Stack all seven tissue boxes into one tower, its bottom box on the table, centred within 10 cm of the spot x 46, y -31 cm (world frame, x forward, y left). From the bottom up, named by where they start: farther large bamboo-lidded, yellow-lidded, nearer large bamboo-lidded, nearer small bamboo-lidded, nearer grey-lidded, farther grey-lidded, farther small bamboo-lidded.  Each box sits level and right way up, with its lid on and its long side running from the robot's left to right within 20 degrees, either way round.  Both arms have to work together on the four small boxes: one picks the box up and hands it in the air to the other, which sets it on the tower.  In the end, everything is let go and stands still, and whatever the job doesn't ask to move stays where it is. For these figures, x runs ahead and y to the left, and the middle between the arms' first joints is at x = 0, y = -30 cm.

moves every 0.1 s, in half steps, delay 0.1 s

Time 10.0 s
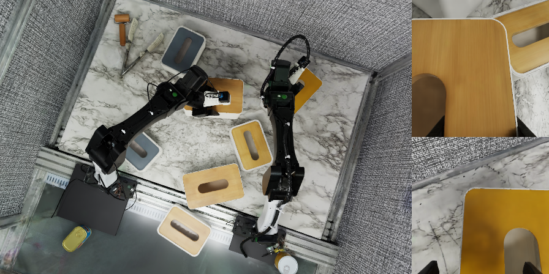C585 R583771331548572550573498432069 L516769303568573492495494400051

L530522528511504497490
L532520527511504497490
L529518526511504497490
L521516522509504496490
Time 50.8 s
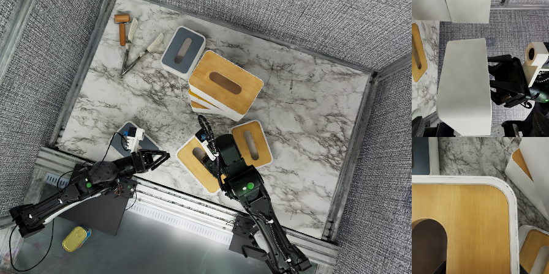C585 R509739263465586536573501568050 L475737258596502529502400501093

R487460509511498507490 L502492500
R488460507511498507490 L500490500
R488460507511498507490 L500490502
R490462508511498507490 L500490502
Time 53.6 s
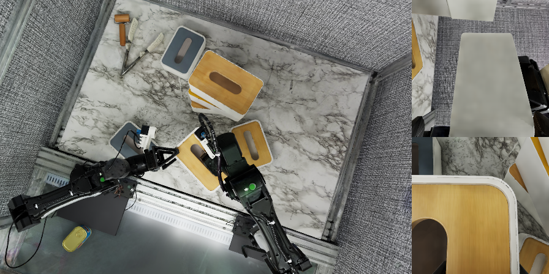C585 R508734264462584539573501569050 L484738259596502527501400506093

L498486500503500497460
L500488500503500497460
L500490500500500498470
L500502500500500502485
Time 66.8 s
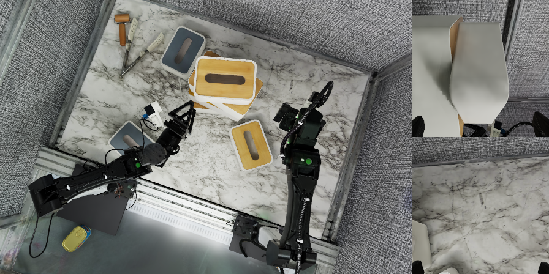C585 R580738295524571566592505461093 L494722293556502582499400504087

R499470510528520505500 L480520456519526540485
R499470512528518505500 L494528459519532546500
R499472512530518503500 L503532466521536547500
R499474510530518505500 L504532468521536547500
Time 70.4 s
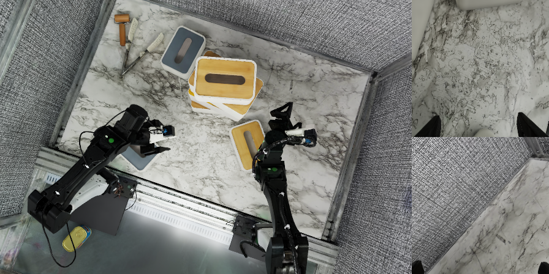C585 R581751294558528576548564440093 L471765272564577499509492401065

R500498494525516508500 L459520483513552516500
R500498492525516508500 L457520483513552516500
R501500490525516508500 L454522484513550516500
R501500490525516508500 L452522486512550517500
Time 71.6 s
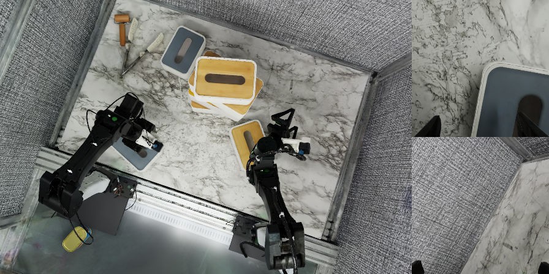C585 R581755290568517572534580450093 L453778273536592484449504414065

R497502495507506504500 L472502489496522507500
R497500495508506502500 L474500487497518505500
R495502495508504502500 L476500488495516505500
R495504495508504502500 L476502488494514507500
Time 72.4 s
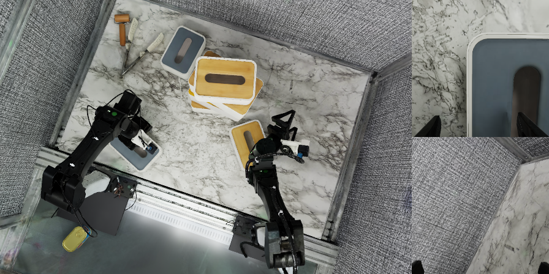C585 R581756289569515571531582452093 L447781275527595482436504423065

R495504497 L486496482489504503500
R495500497 L490494481489504501500
R495500497 L490492481489502501500
R495500497 L492492482489502501500
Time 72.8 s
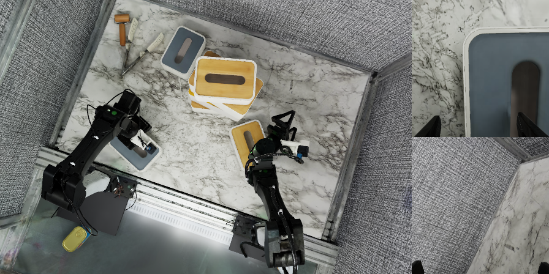C585 R581756289569515571530583453093 L446782275525595482434503425065

R495500497 L492492482489500501500
R496500499 L494492482490500499500
L495494486492500500500
L499496489
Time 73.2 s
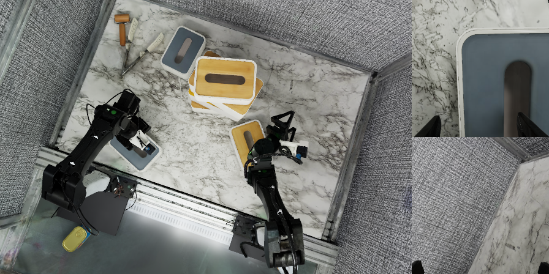C585 R581756289570515570529583453093 L445781274524595479434500425065

L503496495
L505498497
L504500499
hold
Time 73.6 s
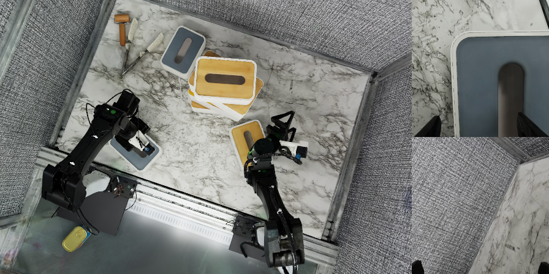C585 R581756289570515570529584453093 L445781273524594477434499425065

hold
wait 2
L501514502500500502500
L504528501499500506500
L504540501498500508500
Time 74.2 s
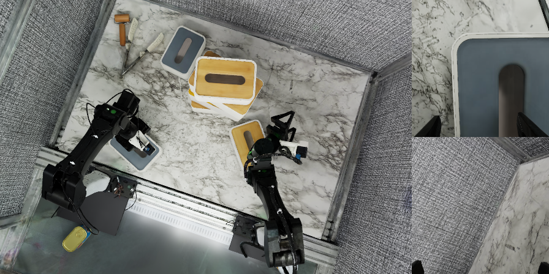C585 R581756289570515570529584453093 L445781273525594477434498425065

L502550500498500508500
L500552500500498508500
L499552504502498507500
L497544505505498505500
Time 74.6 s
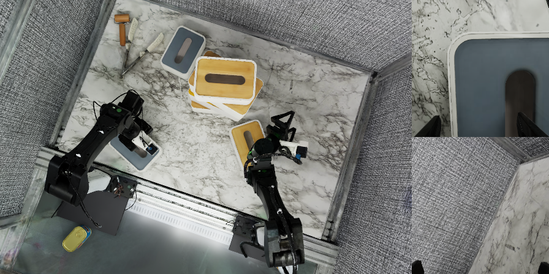C585 R581756289570515570529584453093 L446787272523594473434495425065

L497540505505498503500
L497528505505500503500
L495520505
L495512503503500505467
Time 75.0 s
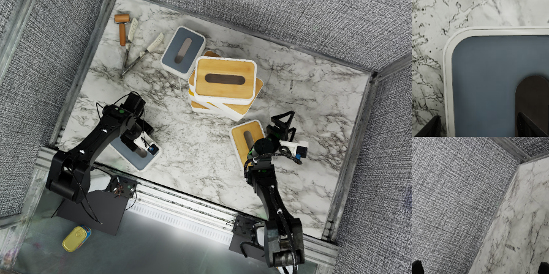C585 R581756289570515570529584453093 L447792273523594474434496425065

L494510500503500505467
L494510499503500505483
L492510498500498506483
L492510498500498506483
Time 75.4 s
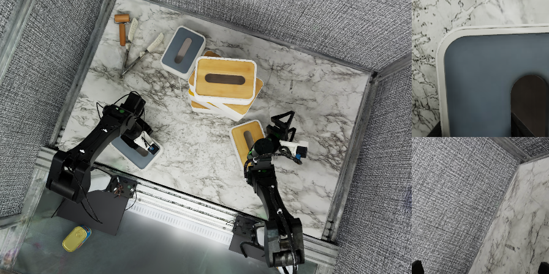C585 R581756289570515570529584453093 L447792273523594475434496425050

R485500492502496500500 L492500498
R469500484505492503500 L492488500
R446500470515488508500 L492478498
R435494457522486512500 L492466498
R448484460524490512500 L492462498
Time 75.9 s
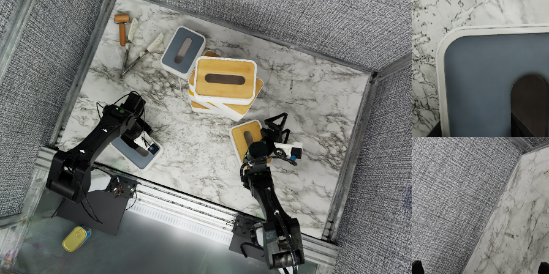C585 R574759287565515574531584455093 L446792273523594475434496425050

R450480461525490515500 L495452497
R447484458523490514500 L502442492498496500490
R436490453521486516500 L507434489496494499490
R458490463517492513500 L505442489496494499490
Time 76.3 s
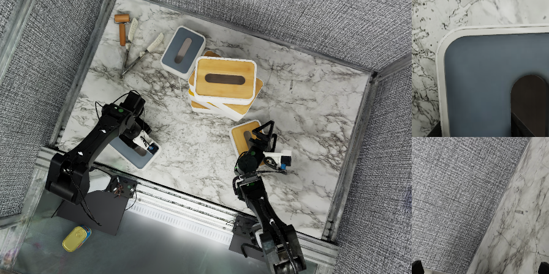C585 R562759281556512582530589466093 L445788273520595475435494424050

R460490463517492513500 L515442489497488497490
R452492461517488513500 L523438489499482498490
R436494453517482515500 L533430490499478496490
R436492453516482517500 L539428491501474494490
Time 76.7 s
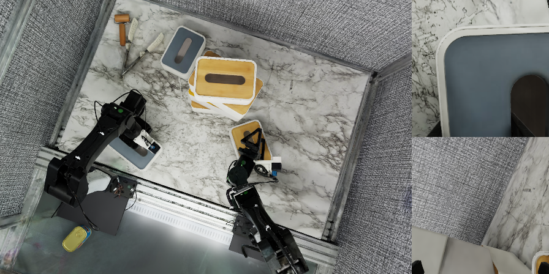C585 R551759276547510588529592474093 L447783273520595476439493421050

R438490451516482518500 L544432490500474492490
R443494455515484516500 L544436488500474492490
R444496453514484518500 L546438489500474492490
R444498453512482517500 L548440489500472492490
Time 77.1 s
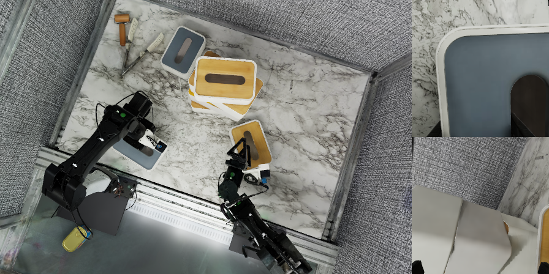C585 R538759269533507594526595484093 L453777273522596481447495416050

R448498454512484517500 L546442489501474490490
R448496452510482517500 L546444489501472490490
R446496451510482519500 L546444491501472490490
R450500452508482518500 L545444493501474490490
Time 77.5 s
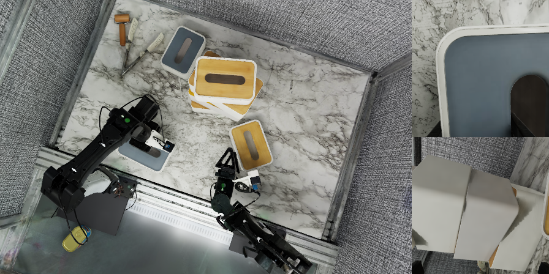C585 R526759262519505598521597491093 L459773271523596483456495410050

R450500452506482518500 L545444495503474488490
R449504450504480516500 L545446493503474488490
R446506451504480516500 L545446493505474489490
R447508449502478515500 L546446497505476489490
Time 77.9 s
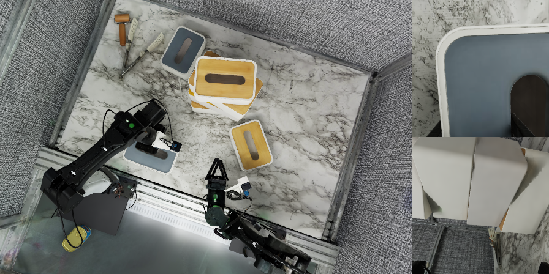C585 R514759254503503600514599497093 L465769269525596485466494406050

R444506451502478515500 L545444501507476487490
R443504448500478515500 L545446501507476487490
R464504464501486511500 L536454503507482487490
R467500469499488510500 L534456503507484487490
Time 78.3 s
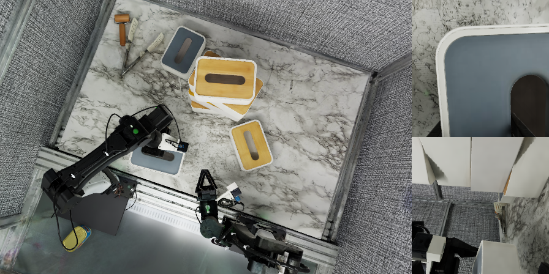C585 R503760245488502599509600499093 L470766267526596488475495403050

R468498473499488510500 L532458504507486487490
R464498472499488510500 L534456504508490485490
R467498477500490508500 L532456506506492485490
R471498482500492506500 L529458507506492485490
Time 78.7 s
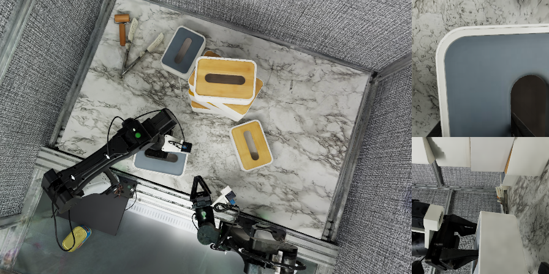C585 R497761240479501598506600500093 L472765266526596490480495402050

R484494490500496506500 L525462506505494487490
R488494491500496506500 L526464504505496487490
R488496491 L524464504505498487490
R486498490499496504500 L526464504507498487490
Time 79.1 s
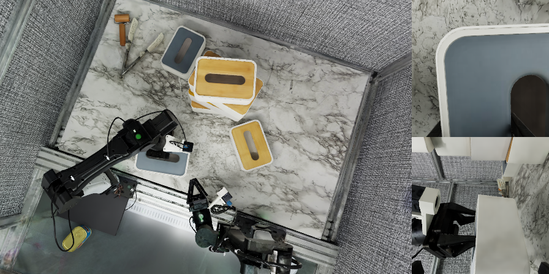C585 R494761237475501597504600500093 L473764266527596491483496402050

R485498492 L526464504507498487490
R485496492500496502500 L526464504505500487490
R486498490 L525464506505500487490
R489502493 L525466508505500487490
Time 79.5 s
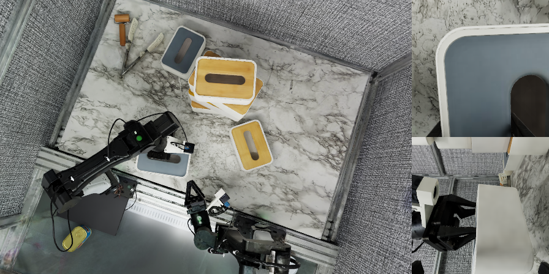C585 R491761236473500596502600500093 L474763265527596492483496402050

R495502497 L521468505505500487490
L519470507505500489490
L519470507505500489490
L519470507505500489490
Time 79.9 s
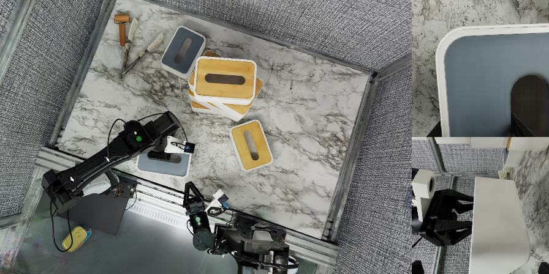C585 R490761235471501596503600500093 L475762265528596492483497401050

L517476506503500488490
L510484502502500492490
L506490500
L504492499
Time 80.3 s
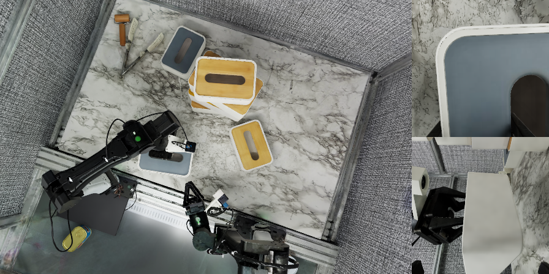C585 R490761235472501596502600500093 L476760266530595494483499401050

L504492499
L502494499
L502494499
L500496498
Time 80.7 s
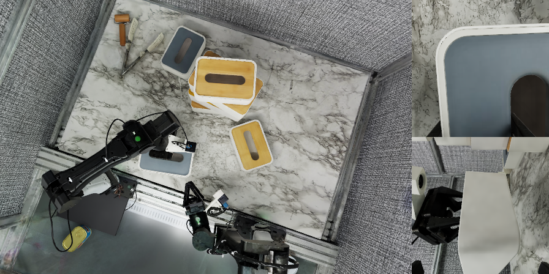C585 R490761235472501596503600500093 L477760266531595494483499401050

L500496500
hold
hold
hold
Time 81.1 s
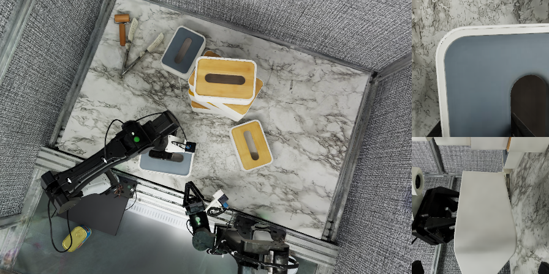C585 R490761235472501596503600500093 L477759266532594494483500401050

hold
R501504504503494505500
R502510509506490510500
R502512509506490508500
R504508507505492503500
R498492516505494503500
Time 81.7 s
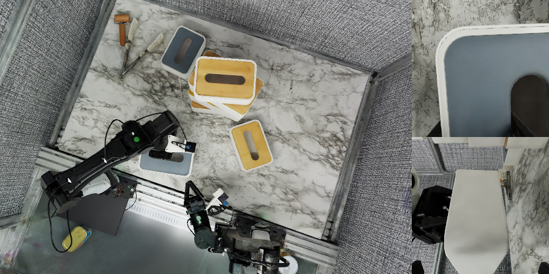C585 R490763235470499595500600501093 L477759266532594494483500401050

R496492526
R495500530
R489502526501496496500
R486502521501494496500
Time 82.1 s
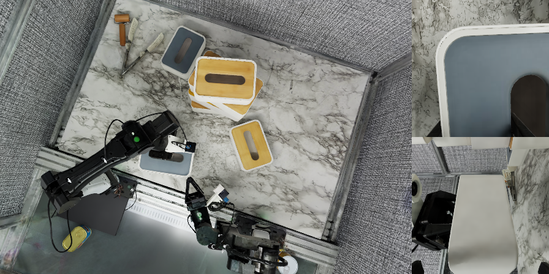C585 R490762239470497595497600502093 L477759266532594494483500401050

R487504519501494496500
R489506520501496494500
R489508520501496494500
R489508518500496494500
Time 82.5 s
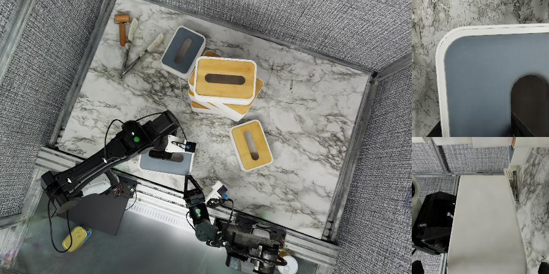C585 R489761242470497595497600502093 L477759266532594494483500401050

R493508511500496494500
R494508507499496496500
R497506503
R497504503
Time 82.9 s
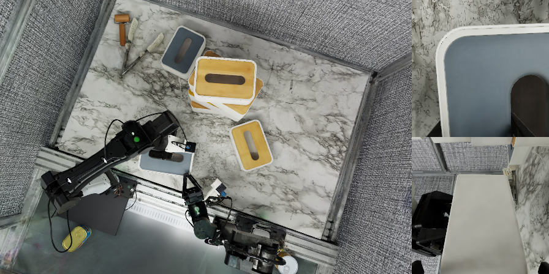C585 R488762243469497595498600502093 L477759266532594494483500401050

R499504506500498498460
R499504504500498498460
R500502502500498498469
R500500502502498500485
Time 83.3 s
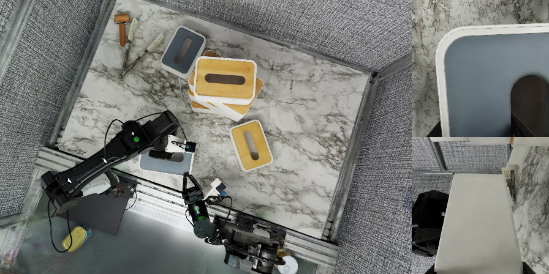C585 R488762243468498595499600502060 L477759266533594494483500401050

R500500502502498500485
R500500500502498500485
hold
hold
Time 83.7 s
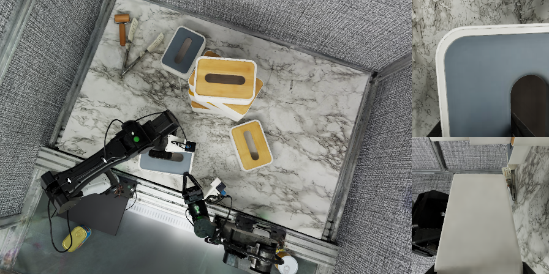C585 R488763244468498595499600502060 L477759266532594495484500401050

hold
hold
hold
hold
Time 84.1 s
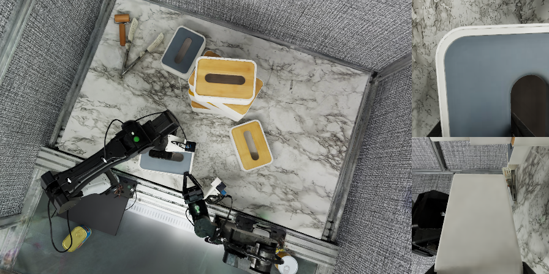C585 R488763244468497595499600502060 L477759266533594495484500401050

hold
hold
L499502498
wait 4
L499502498498500501517
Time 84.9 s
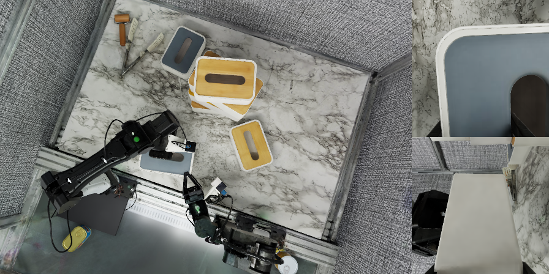C585 R488763244468497595499600503060 L477759266533594495484500401050

L499502498498500501517
L499502498500500500513
R500494502 L497502503
R501494502 L497502503
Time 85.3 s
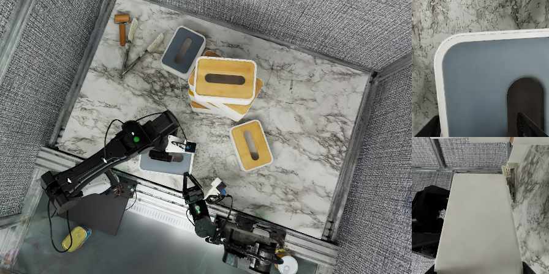C585 R488763244467498594500600502060 L477759265533594493483499401065

R501494502 L497502503
R501494502 L497502503
R500494502 L497502503
R500494502 L495494505
R500494502 L493486504
R500494502 L491474504
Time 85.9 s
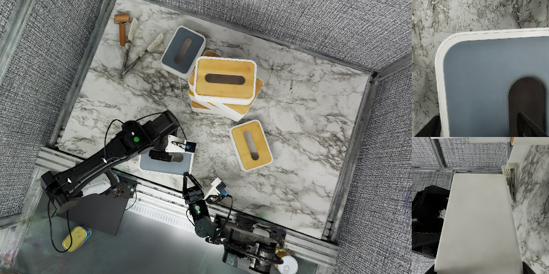C585 R488763244467498594500600503060 L477759266533594494483499401065

R500496502 L489460503
L486444505
L480436505
L474426514500496500500
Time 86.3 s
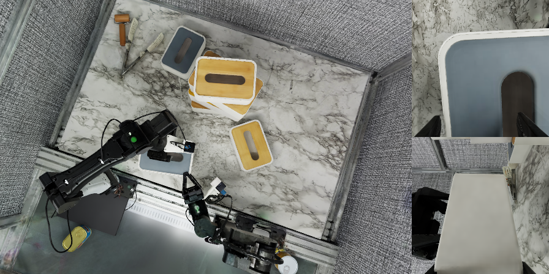C585 R488763244467497595500600503060 L477753266533594494483500401065

L468420521500492500500
L465434541501482496500
L465456557501474496500
L471480557499474498500
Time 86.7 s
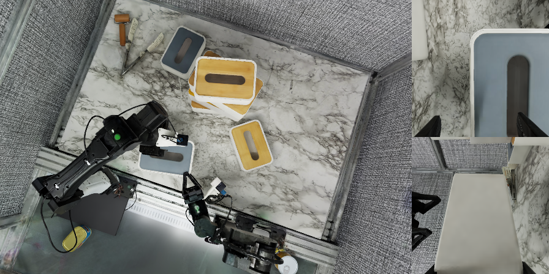C585 R488763244468498595500600503060 L473741271537593500490504401065

L476486564499472498500
L477492573500468498500
L477496575500468498500
R500492500 L476502580500466498500
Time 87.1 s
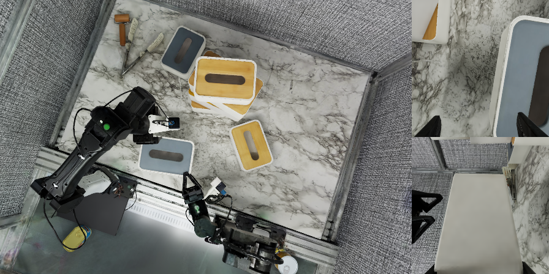C585 R488763244468498595500600503060 L467738281538592507506505400065

R501486502 L476504589501464496500
R501480504500502500490 L476504593503462497500
R499474506501500496490 L474510596503462497500
R498472510500500492490 L474512596505462497500
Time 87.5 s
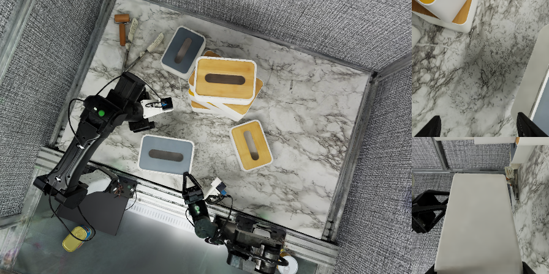C585 R488760244468497595498600503060 L462740292536592513523504403065

R499472512499500487490 L473514600505462497500
R500468515500500485490 L470514602505462497500
R499466512500500484490 L470516602505462497500
R497464512501498482490 L468518603505462497500
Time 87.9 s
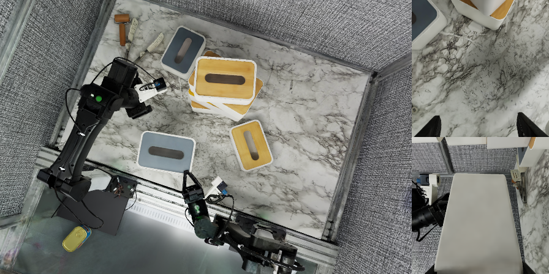C585 R489752246470496595498600503060 L457743305533592519541505409065

R496480509501496482490 L478512577504472499500
R498474510500496484490 L476512579505472497500
R498468510500496485490 L473516582505468497500
R499452510501496488490 L463520596505464497500
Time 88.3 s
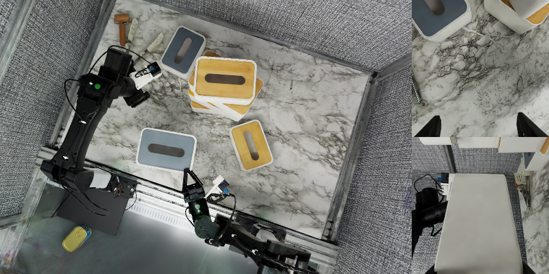C585 R489746247470497595501600504060 L453746315530592524553505415065

R498460510502496492490 L472518579502470499500
R501456511502496490490 L470520579502472499500
R503452513501494488490 L465522580505470497500
R505444512503494488490 L463522579505470497500
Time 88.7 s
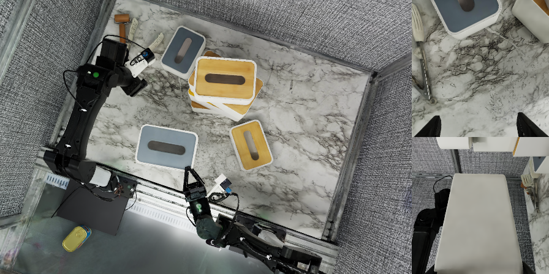C585 R491738249470496595501600505060 L448749325527592528564504424065

R509428513504494493490 L466524570502474499500
R509430513502492490490 L475520560502478499500
R509436515501492488490 L479514552502482499500
R512434517502492490490 L483510541504486499500
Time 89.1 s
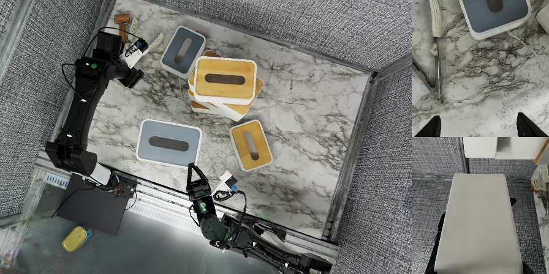C585 R494725251470494595500600507060 L444753332524592530572503431065

R514434518502492490490 L488504532504490501500
R515432520502492492490 L492504525502494500500
R505452514502492492490 L493504521
R510452517501492494490 L493504521
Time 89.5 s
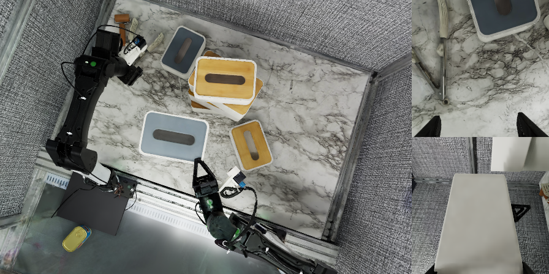C585 R499713255471492595499600508060 L443753334524592532574504433065

R514454524501492494490 L493506519
R527440534503494497490 L494506515
R519446523504494501490 L496504509
R520450528501494502490 L499500506
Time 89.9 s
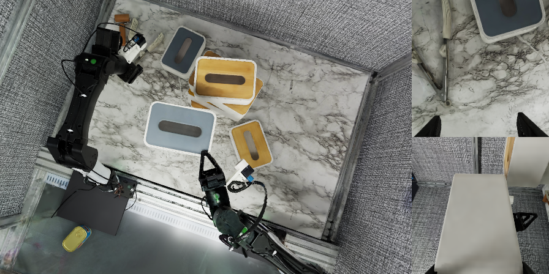C585 R504705260472492596501600508060 L442754336523592531575504434065

R524458537500496502490 L499496506
R528460544 L499498504
R529470555498498501490
R526482560496496501490
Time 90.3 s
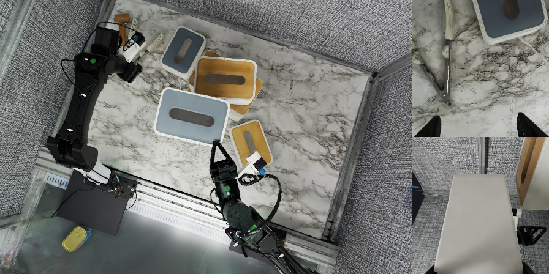C585 R512698266476491597500600509060 L442754337523592532576504435065

R518494558494496500490
R520498559494496500490
R524498562496494501490
R529494563498496501490
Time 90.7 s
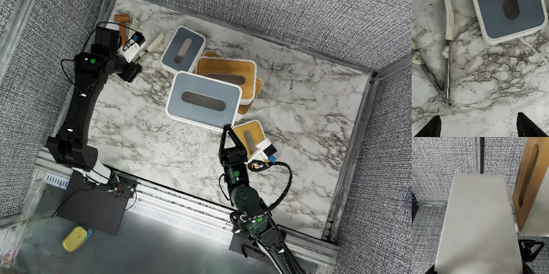C585 R519698276479496598501600504060 L442753337523592533576504435065

R532494560498498501490
R524494551500496502490
R520490544500496502490
R515490537
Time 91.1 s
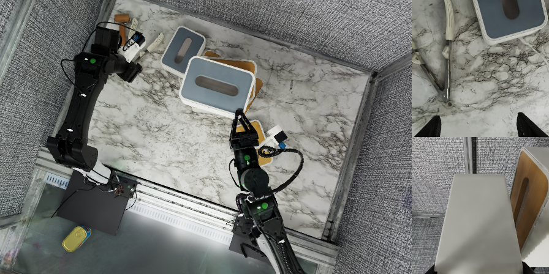C585 R526700285483500599502600500060 L442753337523592533576504435065

R509486529503496503490
R509486523503496503490
R507484520503498503490
R507484520505498503490
